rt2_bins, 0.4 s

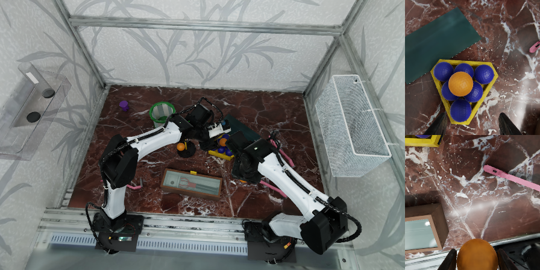R 174 -187 151, 7 -3 -100, -26 -97 1, 38. L 340 -77 124, 18 -59 -79, -96 -29 0, 54. Camera -139 -43 972, 51 3 -86, 6 -100 0

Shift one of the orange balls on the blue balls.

0 128 128 128 128 128 128 163 134 123 126 132 130 125 105
